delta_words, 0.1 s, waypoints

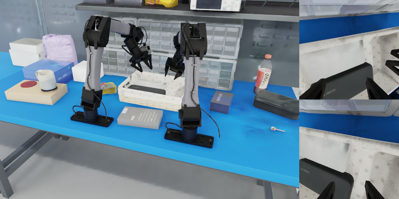R 114 523 1223, -27 90 35, 93 33 -14, 50. L -22 502 1280, 48 88 2, 78 -42 -46, 67. Camera 635, 0 48 88, 100 0 0

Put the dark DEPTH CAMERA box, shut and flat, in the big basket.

R right 22 up 9 near 28 tipaway 3 ccw 9 tipright 3 close 6 L right 41 up 15 near 19 tipaway 3 cw 8 tipright 5 open 3
